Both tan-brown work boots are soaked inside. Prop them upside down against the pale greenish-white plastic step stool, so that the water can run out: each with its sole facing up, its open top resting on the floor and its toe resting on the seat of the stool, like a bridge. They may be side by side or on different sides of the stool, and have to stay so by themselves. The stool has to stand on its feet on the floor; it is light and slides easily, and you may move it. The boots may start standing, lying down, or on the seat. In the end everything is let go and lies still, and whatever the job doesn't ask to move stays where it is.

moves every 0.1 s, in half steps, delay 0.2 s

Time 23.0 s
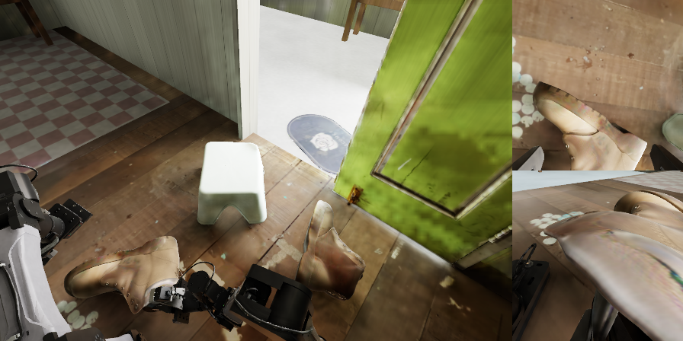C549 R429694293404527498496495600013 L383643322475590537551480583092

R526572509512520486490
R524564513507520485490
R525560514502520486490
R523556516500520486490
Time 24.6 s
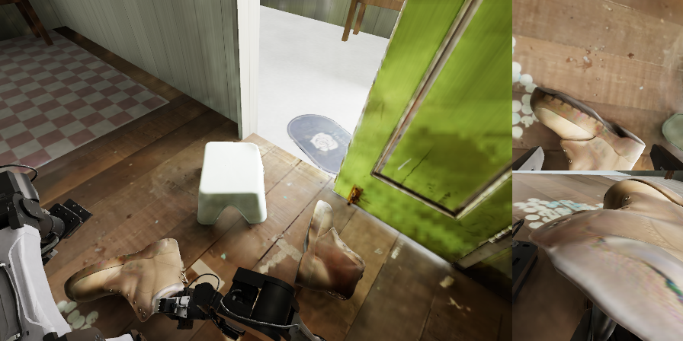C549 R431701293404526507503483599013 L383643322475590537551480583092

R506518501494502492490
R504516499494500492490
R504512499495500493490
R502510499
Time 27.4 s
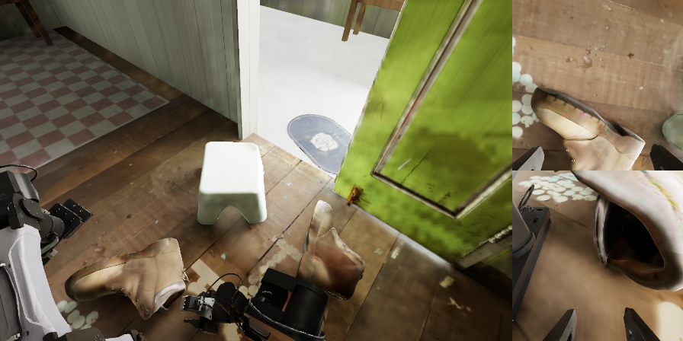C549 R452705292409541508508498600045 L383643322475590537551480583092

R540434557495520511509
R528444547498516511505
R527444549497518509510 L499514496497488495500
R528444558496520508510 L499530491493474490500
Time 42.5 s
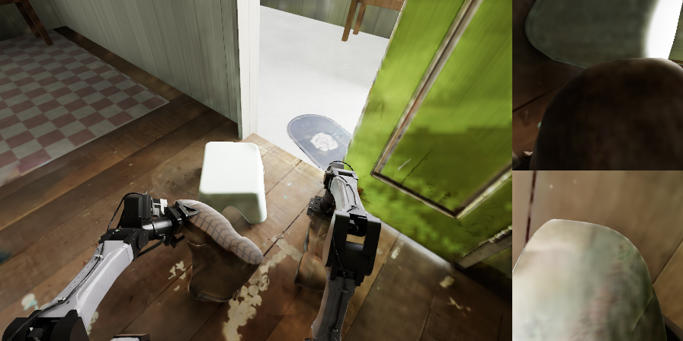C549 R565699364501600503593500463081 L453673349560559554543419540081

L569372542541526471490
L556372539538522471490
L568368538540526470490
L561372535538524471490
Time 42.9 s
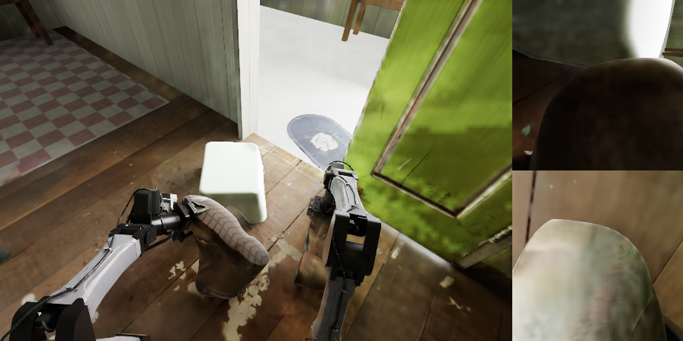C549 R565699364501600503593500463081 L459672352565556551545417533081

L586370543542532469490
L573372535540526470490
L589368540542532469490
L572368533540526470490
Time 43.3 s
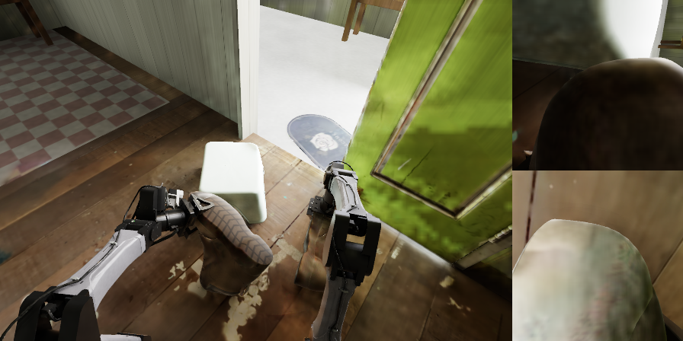C549 R565699364501600503593500463081 L464671355569553549545415528081

L559370529538524471490
L569368530540526470490
L563372527537524469490
L587372537540532467490
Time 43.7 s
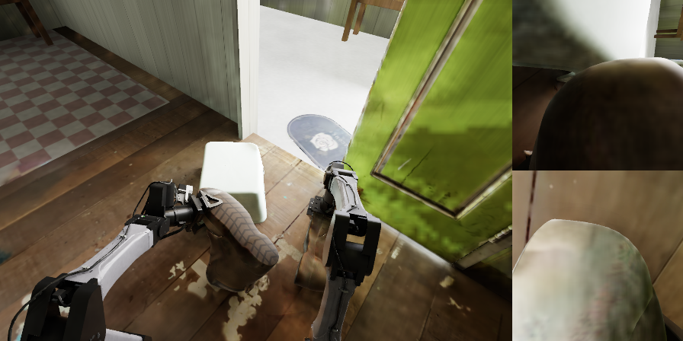C549 R565699364501600503593500463081 L470670357573550547545413522081

L574374529539528468490
L587374534540534467490
L572372526539528468490
L581370529540532467490
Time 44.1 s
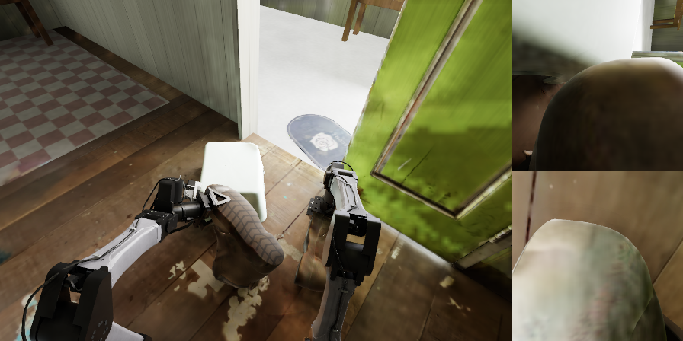C549 R565699364501600503593500463081 L477670360577547543544412516081

L565370520539528468490
L560372519537526469490
L560382519537526469490
L563392524537528469490
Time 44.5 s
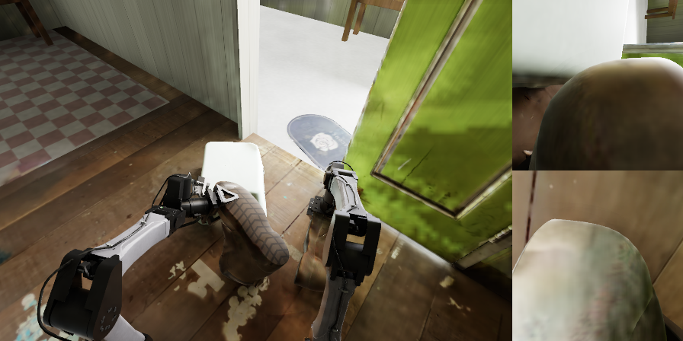C549 R565699364501600503593500463081 L483669363581543539543410511081

L567398526537528469490
L562398523537528472490
L557400519535524473490
L551402518533522474490
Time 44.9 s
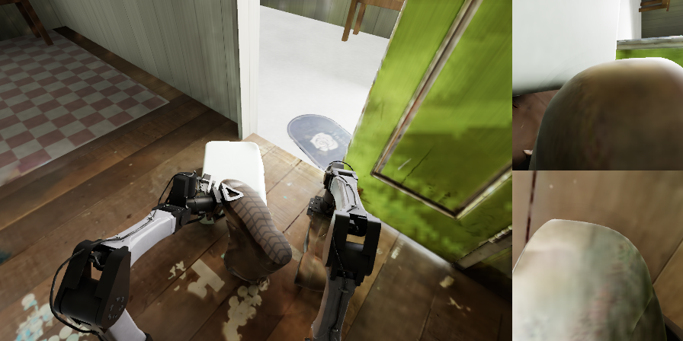C549 R565699364501600503593500463081 L487670366585539536540409505081

L549406517533520474490
L546408517533520477490
L544412518531518478490
L543414519531518478490
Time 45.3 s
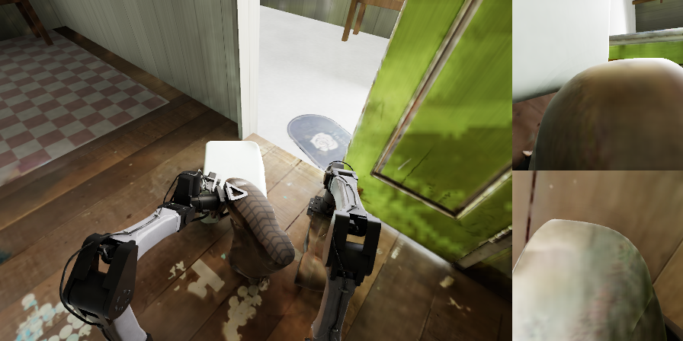C549 R565699364501600503593500463081 L491670367587536533538407501081

L537416515530516479490
L532416514528514481490
L528416512526512482490
L528416512527512483490
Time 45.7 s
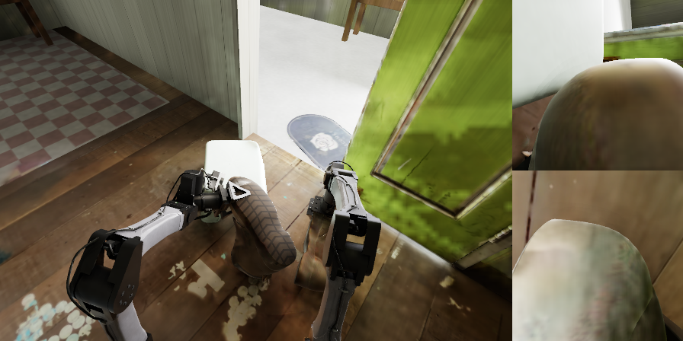C549 R565699364501600503593500463081 L493670368589534531536407498081

L528416512527510483490
L528416512527510483490
L524418510526510482490
L517424510523508484490
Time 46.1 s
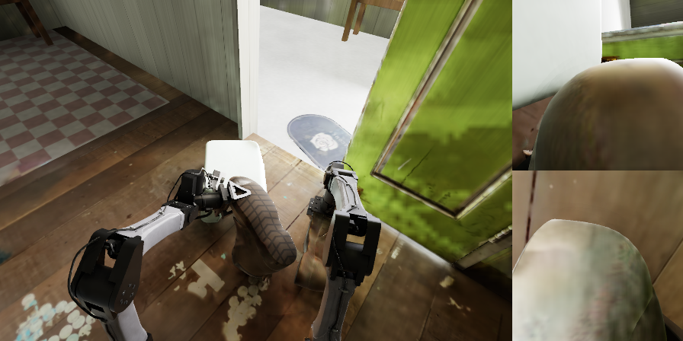C549 R565699364501600503593500463081 L494669368589533530535407497081

L510436508520506486490
L505456504512504489490
L503474500508502494490
L498484501
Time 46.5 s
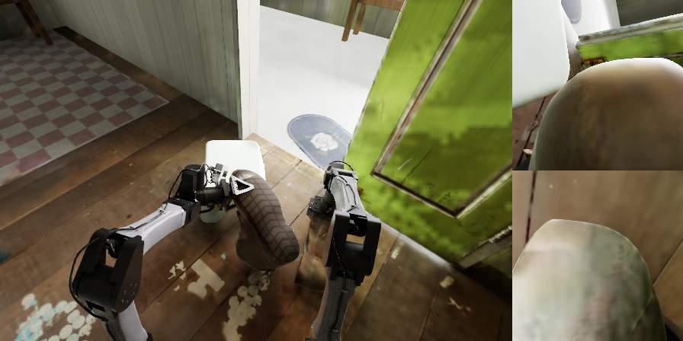C549 R565699364501600503593500463081 L497662370592526529530405488081

L497490502
L497494502
L497494502
L497494502
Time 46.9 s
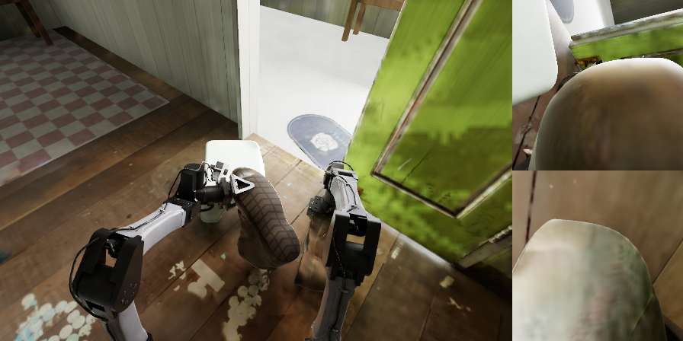C549 R565699364501600503593500463081 L497660369593523529528405486081

L491502504494500502490
L484508509490504502490
L480514509483508504490
L476530507476512504490
L479558505476508507490
L484586501477506509490
L491598494479504508490
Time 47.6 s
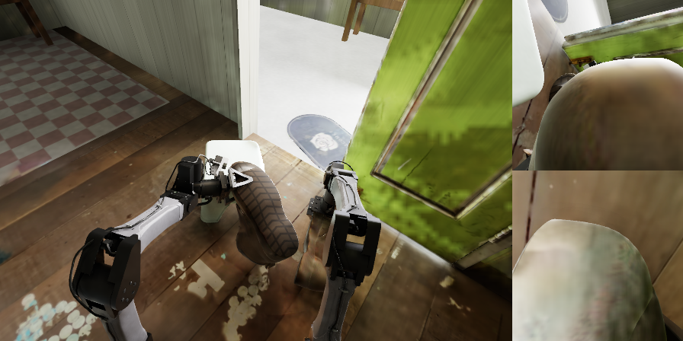C549 R565699364501600503593500463081 L496655371594522526526405486081

L493594493483504507490
L493582490485504506490
L492578489485504506490
L489576488485504506490
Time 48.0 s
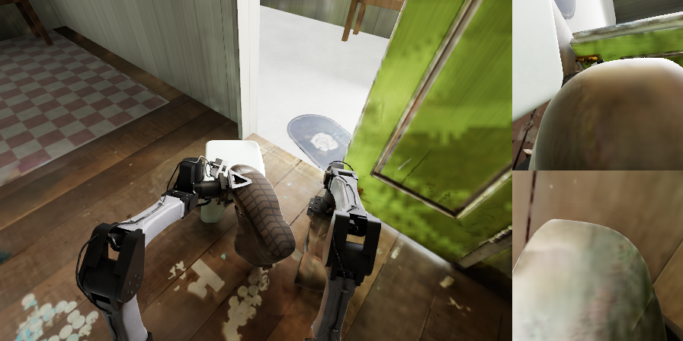C549 R565699364501600503593500463081 L495661373594524524527404490081

L490576485485504506490
L488578486485504506490
L487580485483504507490
L487580485483506507490
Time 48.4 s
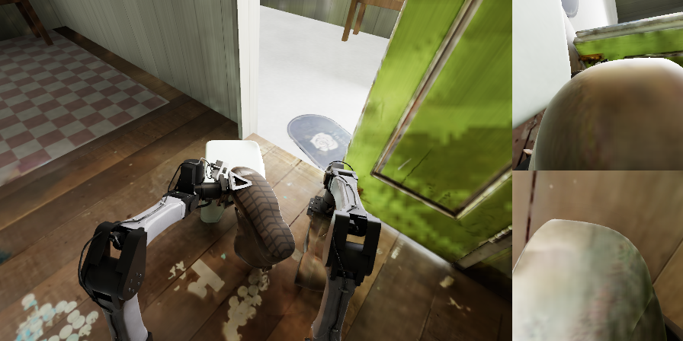C549 R565699364501600503593500463081 L495663373594525524528404491081

L487576485483504507490
L487572485483504507490
L489566484483504507490
L489566484482504505490
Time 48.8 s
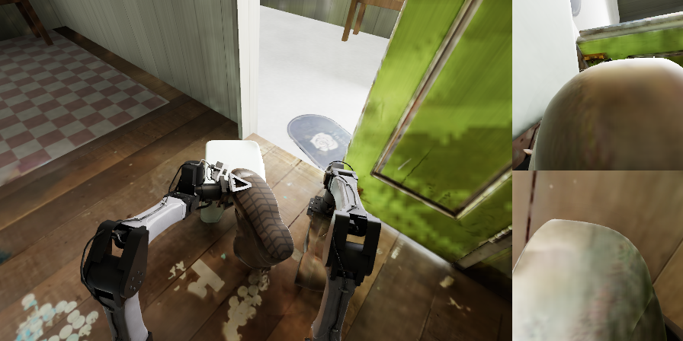C549 R565699364501600503593500463081 L495665373594526523529405491081

L489566484482504505490
L489564484482504505490
L490560482482504505490
L491552484482500505490
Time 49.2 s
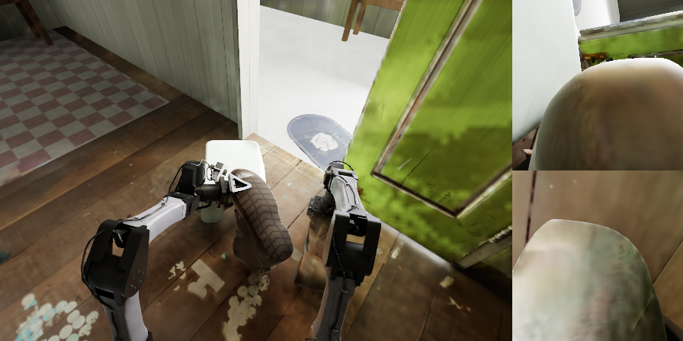C549 R565699364501600503593500463081 L495666373594526522529405490081

L494548487480498506490
L494546492480496506490
L495544493480496506490
L495542493480496506490
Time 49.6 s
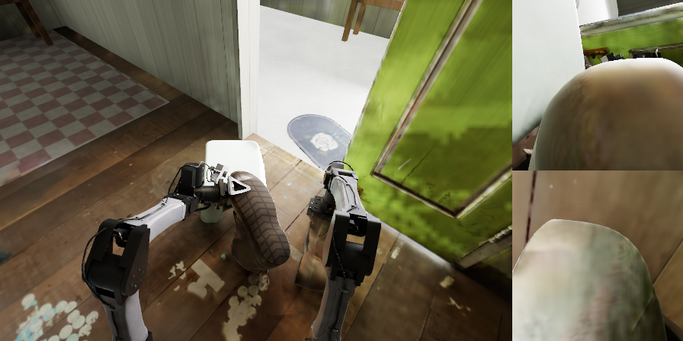C549 R565699364501600503593500463081 L494667371595526520528405487081

L497540495482496505490
L495540496482496505490
L495540496482496505490
L497520500488494504514
L500500503495492503511
L500500503495492503510
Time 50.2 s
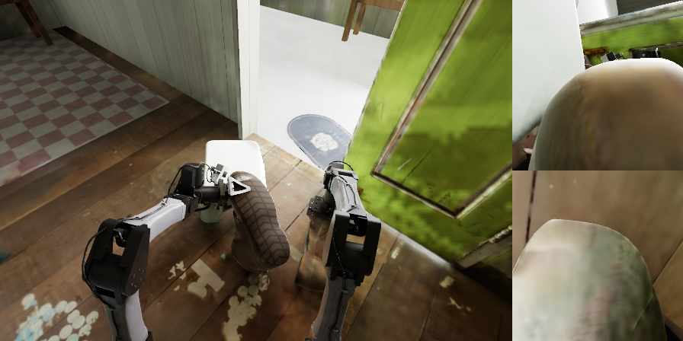C549 R565699364501600503593500463081 L494668371595525519528405487081

L501486512512494504500
L495484511516494506500
L491482511518496505500
L491482511519496506500
